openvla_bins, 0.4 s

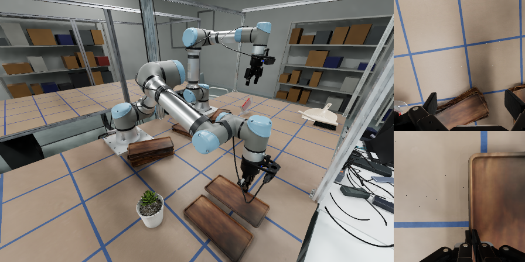R 206 246 663, 0 87 49, -69 35 -63, 6. L 344 -292 988, -7 86 51, -77 27 -57, 87. Camera 592, 0 -87 -50

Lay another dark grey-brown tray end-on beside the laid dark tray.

128 136 133 128 128 128 1 128 128 128 128 128 128 255
